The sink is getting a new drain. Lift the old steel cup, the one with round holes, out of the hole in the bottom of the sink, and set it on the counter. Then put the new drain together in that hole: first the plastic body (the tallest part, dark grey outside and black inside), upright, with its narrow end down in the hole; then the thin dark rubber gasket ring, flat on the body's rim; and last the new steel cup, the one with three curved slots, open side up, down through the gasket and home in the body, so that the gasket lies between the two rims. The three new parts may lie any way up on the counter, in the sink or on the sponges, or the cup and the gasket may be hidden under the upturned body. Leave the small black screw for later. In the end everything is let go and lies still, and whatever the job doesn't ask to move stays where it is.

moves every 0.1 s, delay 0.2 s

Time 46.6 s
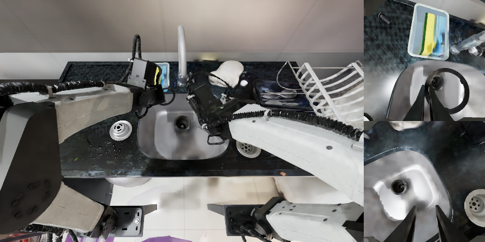C562 R538621310523587544589499455037 L475632341504580559598484515009

R522456486499498501500 L509551474497485507500
R515464488500498502500 L510561480491485512500
R508480489499497502500 L514553494490486513500
R503489491499497502500 L520533509493488512500
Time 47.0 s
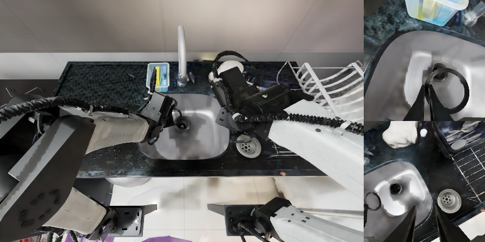C562 R548605306525586544589498454037 L481649326498583556597487522009

R500494494499497502500 L522513517498491509500
R498494496500498503500 L519507513499493508500
R498494497500498503500 L504507501498495508500
R498494497501499503500 L493507495497496508500
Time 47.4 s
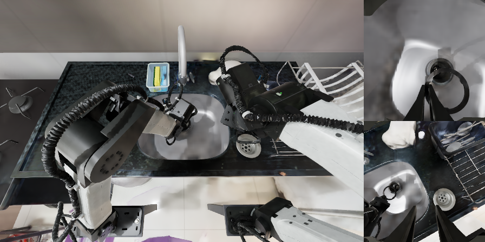C562 R550603305525586543589497455037 L491662328489586549595495529009

R498494498 L487504494497496508500
R498495499 L487501497498497507500
R499497500 L489501498499497506500
L490501499499498506500
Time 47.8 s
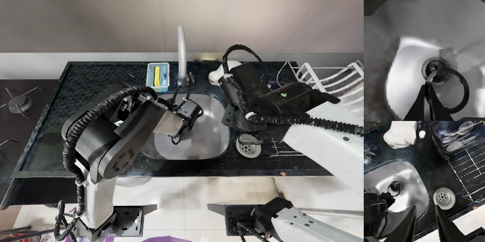C562 R550602304523587544589499455037 L494663327487587548595498531009

L492500500499498505500
L494500500499499504500
L496500500
L498501499
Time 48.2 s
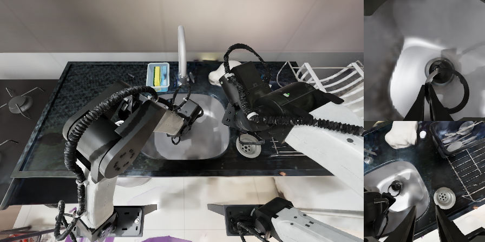C562 R549602304523587544590499456037 L492663327482587547595502532009

L499501500
hold
hold
hold
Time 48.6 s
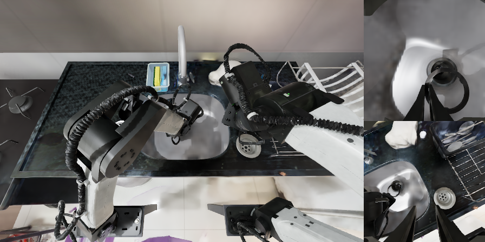C562 R549601304523587544590499456037 L491664326480586546594504533009

hold
L501504511502500500500
L501509522504500502500
L500515526504500502500
L500516525504500502500
L501511517504501501500
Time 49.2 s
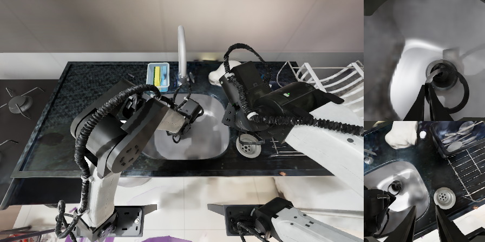C562 R549601304523587544590499456037 L491666329479586546594504534009

L503507512504502500500
L503505508503503500500
L503506507503503500500
L502507506502502500500
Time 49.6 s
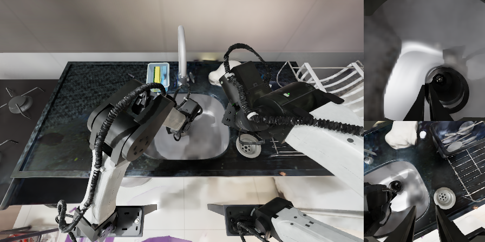C562 R549601304523587544590499456037 L490671333477585547593506535009

L502508505
L502504505502502500500
L502501506503502500500
L503498506503502500500
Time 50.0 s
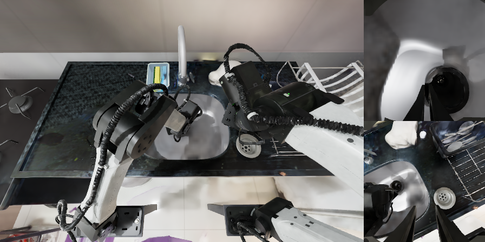C562 R549601304523587544590499456037 L490674333477585546593506535009

L503498506503502500500
L502498505502502500500
L503498505502502500500
L502499505
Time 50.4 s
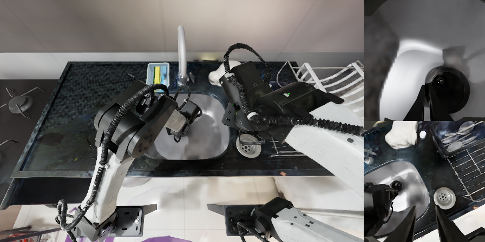C562 R549601304523587544590499456037 L490674333477585547593506535009

L501499504
L501500502
hold
hold
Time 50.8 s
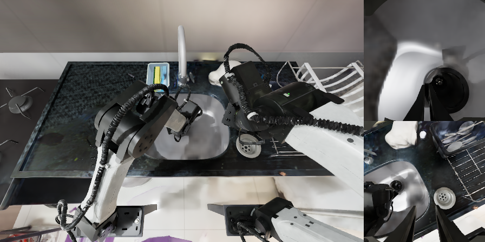C562 R549601304523587544590499456037 L491674334478584549594506534009

hold
L499500500500500500540
L499500500500500500540
L498501497499500501540
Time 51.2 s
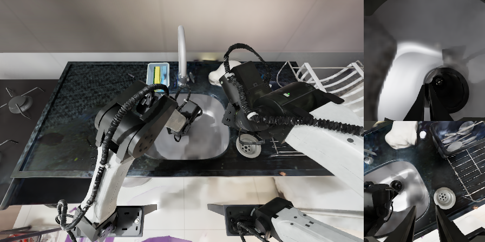C562 R549601304523587544590499456037 L491674334478584549594506533009

L496502494497500502539
L493490492497498502530
L491478491497496503512
L487465489499491504500
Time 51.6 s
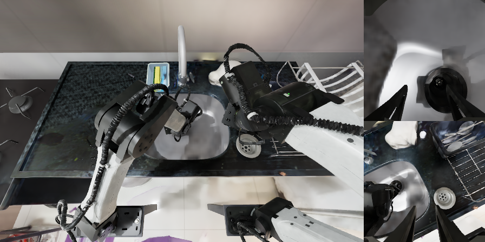C562 R549601304523587544590499456037 L491674334478584549594506533080

L486450490502487504500
L478437483506481503500
L470432472508477504500
L458436457508473505500
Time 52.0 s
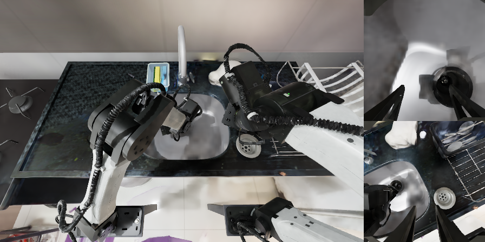C562 R549601304523587544590499456037 L487670332471584545592511537086

L448444443507470506500
L441452439506468506500
L438455440506466506500
L435458448505464504500
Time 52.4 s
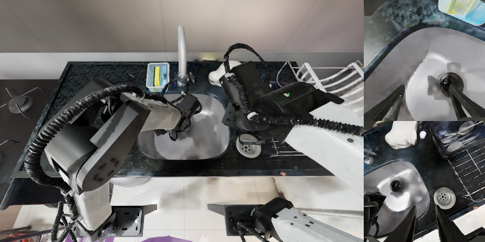C562 R549601304523587544590499456037 L477650325458578546579507561086

L432460453503463503500
L426465463500462502500
L424468469498463501500
L434475479497468500500
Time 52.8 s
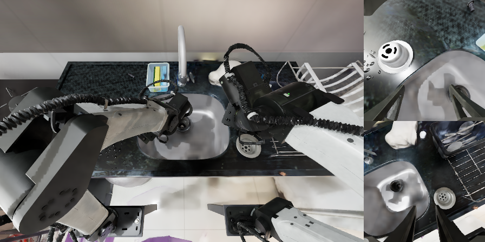C562 R549601304523587544590499456037 L461638314445576534555502584086

L448477490499473498500
L469487492499482498500
L482499488496488499500
L493505483494493499500
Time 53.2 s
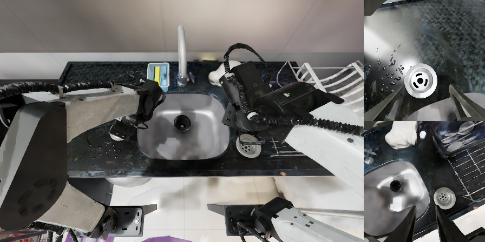C562 R549601304523587544590499456037 L440632313436576515524501597086

L498505484494496499500
L499502485495496499500
L499500486495497499500
L499500486495497499500
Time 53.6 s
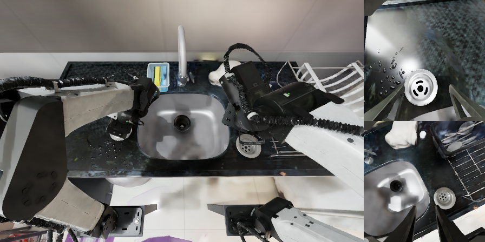C562 R549601304523587544590499456037 L437633313436576511519501598086

L499500486495497499500
L500500487495498499500
L500500490496498499500
L500499494
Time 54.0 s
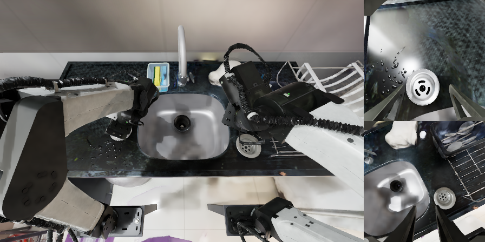C562 R549601304523587544590499456037 L437633311436576509517503599086

L500499497
hold
hold
hold
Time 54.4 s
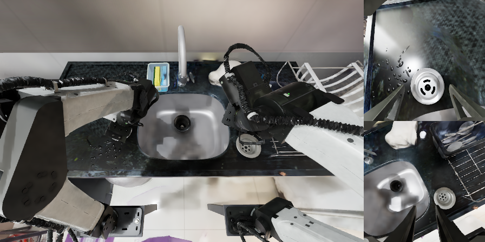C562 R549601304523587544590499456037 L437633309436577505516506599086

L500499502
L500499502
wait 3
L502506503502501500500
L504513506502502499500
L504518506
L504522504
L502524499
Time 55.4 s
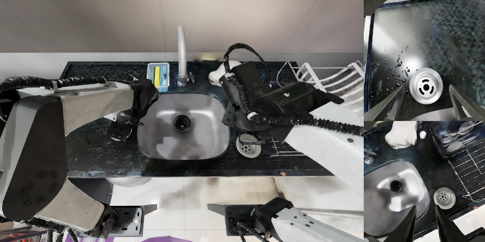C562 R549601304523587544590499456037 L437633309437577506515505599086

L501525494497502501500
L501521493497502501500
L501516494497502501500
L501512495498502501500
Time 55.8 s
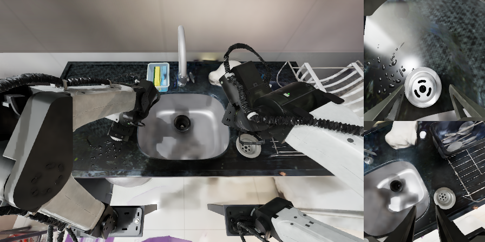C562 R549601304523587544590499456037 L438637311437577508515503599086

L501511495498502501500
L501511494497502501500
L501511494497502501500
L500509495497501501500
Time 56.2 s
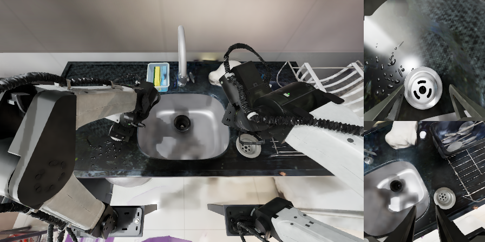C562 R549601304523587544590499455037 L438638311437577508515503599086

L500506497
L501502500
hold
hold
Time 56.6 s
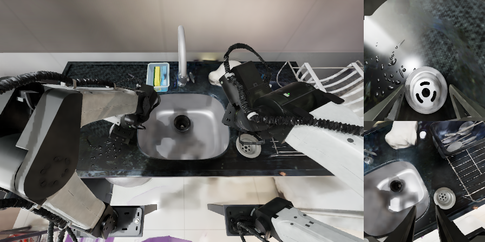C562 R549601304523587544590499455037 L438641310436577506515505599086

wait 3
R500500500500500500506 L500500499500501500495
R500500500500500500506 L500499499500501500495
L500499499500500500492
L500498501500500500492
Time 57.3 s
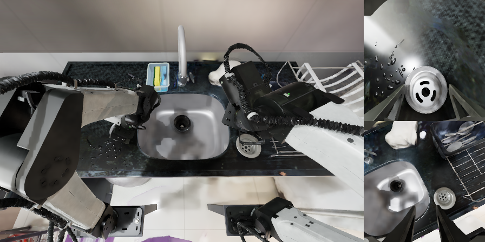C562 R549601304523587544590499455039 L438641310436577506516505599085

L500498501501500500492
L500498501501500500492
L500498501501500500492
L500498501501500500492
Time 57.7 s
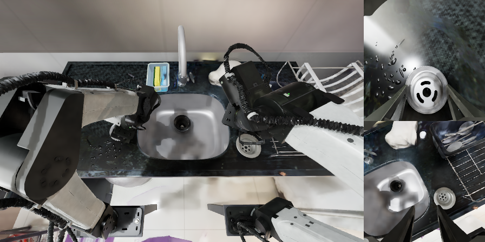C562 R549601304523587544590499455042 L438641309436577506516506599073

L500498501501500500492
L500498501501500500492
L500498501501500500492
L500498501501500500495
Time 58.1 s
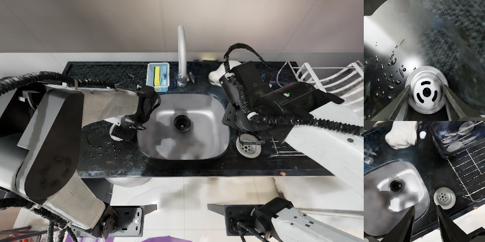C562 R549601304523587544590499455042 L438641309436577506516506599061

L500499501500500500495
R482502501500500513500 L506492498497501494506
R464503502500500526500 L512486494494503488500
R451503503500500538500 L519480494494502476500
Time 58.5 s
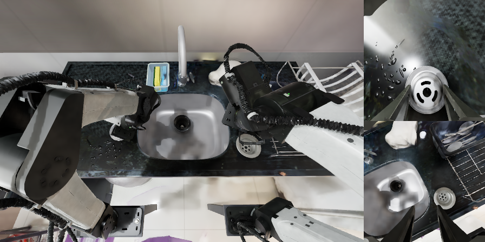C562 R549601304522587544590500456042 L438641309436577506516506599061

R445501503500500545500 L526475495495501467500
R443500502501501548500 L533472499497500460500
R442500499501501549500 L540473499497500456500
R441502497500500548500 L549475498497502454500
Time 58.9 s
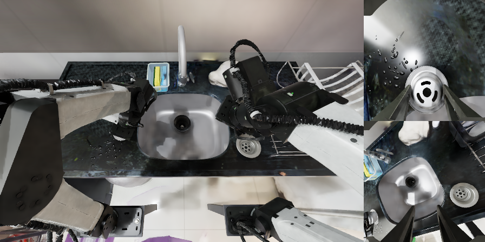C562 R540602306498589546585526454042 L443637308453588504519505598061

R441500498500500548500 L554475498497502452500
R444501497500499544500 L556474498498502451500
R446500495499498540500 L556471500499502451500
R453500493499497534500 L555468501500502450500
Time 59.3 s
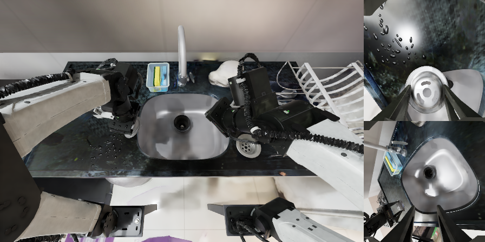C562 R527607306466581548567557451042 L456631308492600502520500598061

R458499492499496529500 L555465503501502450500
R466501490499495522500 L554462505502502449500
R474502489498495517500 L552460506502501449500
R480502490498495512500 L551460508503501448500
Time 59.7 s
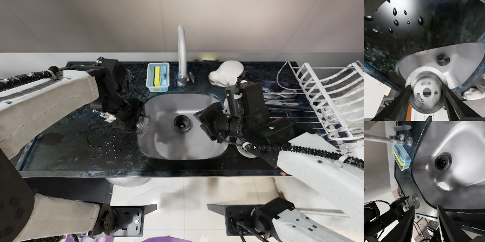C562 R518610306447569549548572450042 L470626306533594498518495598061

R485503491498495508500 L549461509503500447500
R487503490498494506500 L548467508502501448500
R488505489497494505500 L545472506500501450500
R489506489497494505500 L540478503498501456500
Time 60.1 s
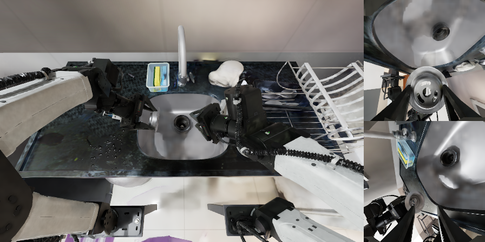C562 R515610306442564550542576450042 L483616307569573499515487598061

R489506489497494505500 L535480500496501461500
R491506490497495504500 L527481500497501468500
R494503493498497503500 L521482500497501474500
R496500497 L514484501497501480500
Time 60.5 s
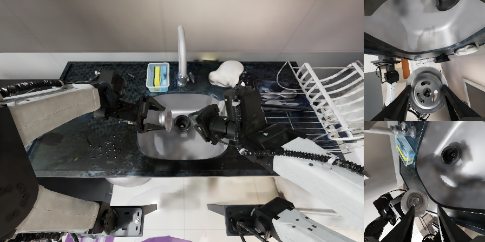C562 R513611305439564547541576450042 L493612306589546498510485598061

L511486501497501484500
L508488500497501486500
L506490499497502488500
L505491499497502489500
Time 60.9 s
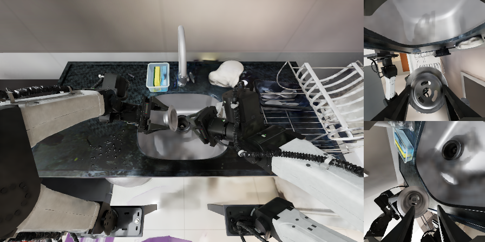C562 R511611304436562545540577451042 L497610306593536497509485599061

L505490500497502490500
L504490500498501491500
L504490500498501492500
L503491500499501493500
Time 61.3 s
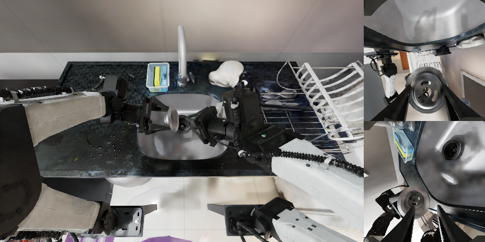C562 R511611304436562545540577451042 L497610305594533497508486599061

L502494499499501495500
L501496499499501497500
L501498499
hold
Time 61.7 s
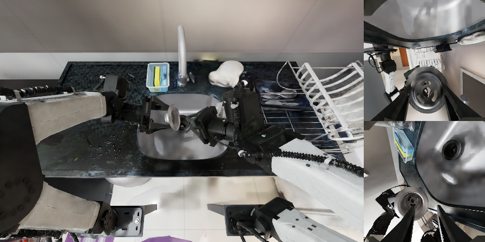C562 R511611304436562545540577451042 L498608306596528496508487599061

hold
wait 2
R492503501500499501500
R483505501500498503500
R479507502500498503500
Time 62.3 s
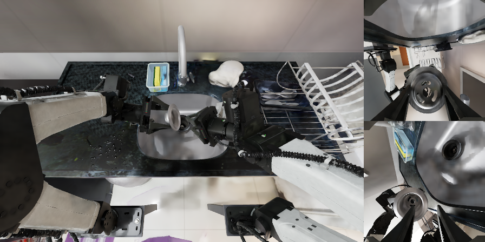C562 R511611304436562545540577451042 L498607305596527495509487599061

R480506504501500503500
R482504504502500502500
R483504504502500501500
R489502504
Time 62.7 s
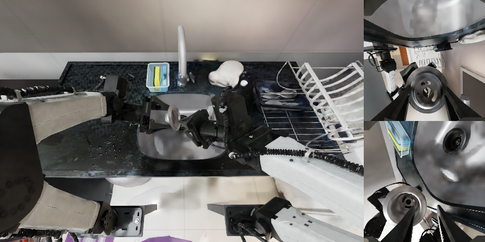C562 R506615302434563541541576450042 L498607305596527495509487599061

R495500506
R499496507502502501500
R499497506
R499497505
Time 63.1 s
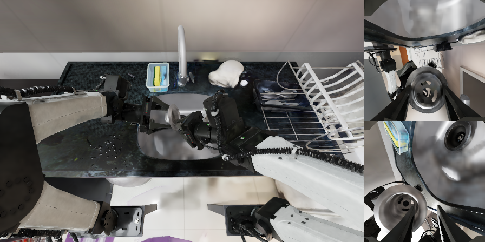C562 R502617302433563540541576450042 L498607305596527495509487599061

R499497505
R499498505
R499498504
R499498503
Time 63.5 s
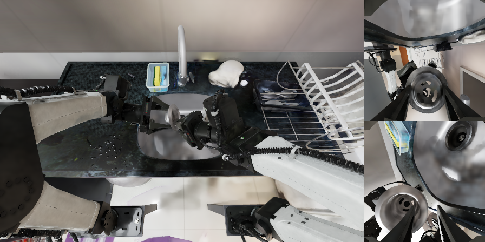C562 R501616302433562541541577450042 L498607305596527495509487599061

R500497502
R500497502
R500497501
R500497501
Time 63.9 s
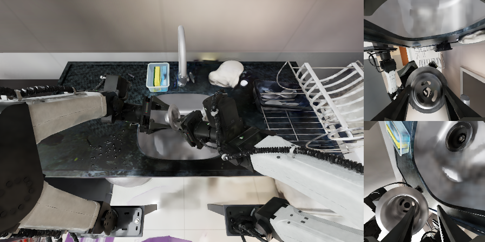C562 R501617303433562541541577451042 L498607305596527495509487599061

R500497501
R500497501
R500497501
R500497501
R499498501
R499497501
R499498501
R500498501
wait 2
R500499499500500500495
R500499499500500500495
R500499500500500500492
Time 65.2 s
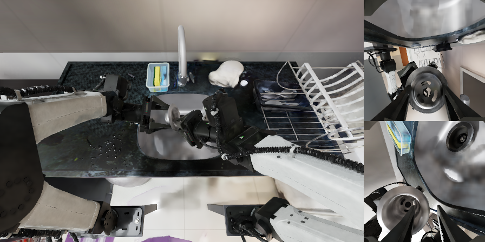C562 R501616303433562541540577451042 L498608306596527495509487599061

R500499500500500500492
R500500500500500500492
R500500499500500500492
R500500499500500500492
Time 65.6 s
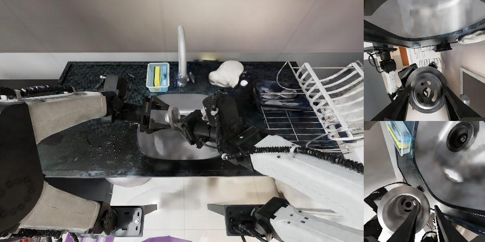C562 R501616303433561542540577451031 L498608306596527495509487599061

R501500500500500500492
R501501499500500500492
R501501499500500499492
R500501498500499499495
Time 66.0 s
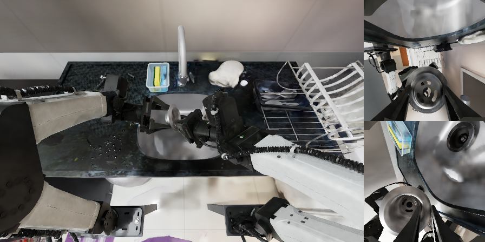C562 R501616303433561542540577451022 L499608305596527495509487599061

R501501499501499499495
R500501499501499499506
hold
hold
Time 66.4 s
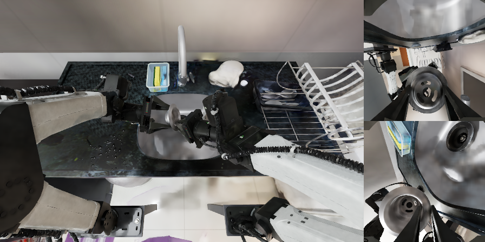C562 R501616304433561542539577450020 L499608306596527495509486599061

hold
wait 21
L500500500499500499526
L500500500499500499526
R501501499498501501506 L500500500501500500515
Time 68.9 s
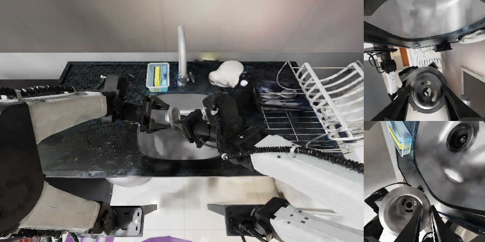C562 R501616304434561542541577452019 L499608305596527495509486599066

R501501500497503502500
R501501500497503502500
R501501500497503502500
R501500501497502502500 L497500497
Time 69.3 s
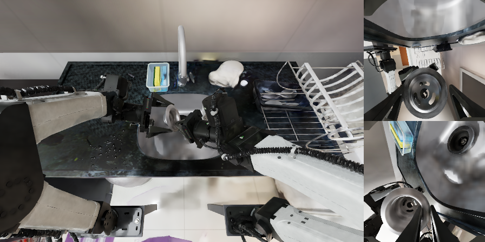C562 R501616303434562542543578454018 L499607305596527495508488599086

R500500501498502502500 L494500495501502500500
L491499493
L488498495
R500498502 L485498497
